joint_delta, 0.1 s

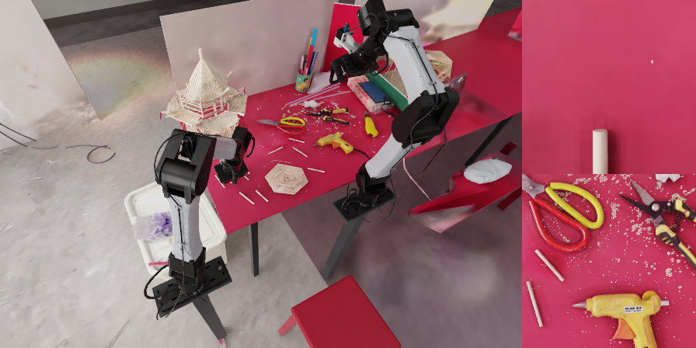R joints -13 77 98 -83 -7 -12, 281 -354 317, 50 1 -87, 1 -100 -1, 95. L joints -46 109 65 -30 -16 -45, 303 65 14, 37 1 -93, 1 -100 -1, 29. Camera -323 254 836, 56 -28 -78, -46 -89 0

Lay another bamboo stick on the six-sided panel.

L500503500498500500501
